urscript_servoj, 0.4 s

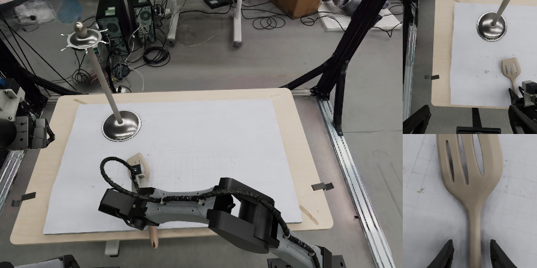R joints 72 134 97 -35 29 54, 233 146 19, 54 12 -83, 22 -98 0, 45. L joints 14 78 97 -83 5 10, 277 361 313, 45 2 -89, 4 -100 0, 93. Camera -63 -16 810, 56 -3 -83, -5 -100 0
servoj([1.2591, 2.3306, 1.6989, -0.6137, 0.5023, 0.9484]) # right
rq_move(131) # right
servoj([0.2396, 1.3558, 1.6987, -1.4571, 0.0921, 0.1782]) # left
rq_move(0) # left

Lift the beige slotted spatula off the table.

servoj([1.2572, 2.3288, 1.6710, -0.5933, 0.5019, 0.9461]) # right
rq_move(132) # right
